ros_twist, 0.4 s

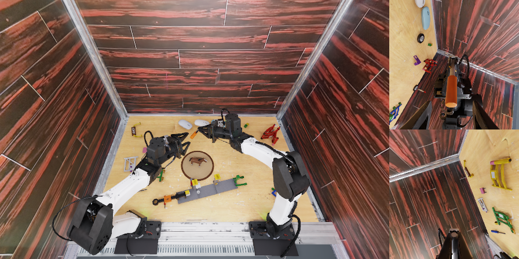R 423 19 238, 40 88 -27, -35 -13 -93, 9. L 344 90 260, 72 -67 -18, 36 14 92, 48. Camera -114 51 911, 62 0 -78, 0 -100 0

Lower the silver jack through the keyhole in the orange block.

right_twist: {linear: {x: 0.000, y: 0.000, z: 0.000}, angular: {x: 0.00, y: 0.00, z: 0.00}}
right_gripper: {position: 0.000}
left_twist: {linear: {x: 0.024, y: -0.017, z: -0.006}, angular: {x: -0.03, y: -0.03, z: -0.03}}
left_gripper: {position: 0.048}
